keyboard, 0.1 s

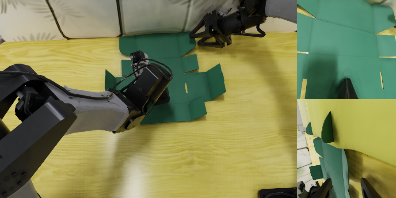R 160 597 488, -76 65 7, 65 76 2, 50. L 30 618 326, 29 71 65, 90 -42 6, 0. Camera 635, 1 91 42, 100 -1 0

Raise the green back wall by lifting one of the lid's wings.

R> a4 r1 w5 i1 e1 L> d1
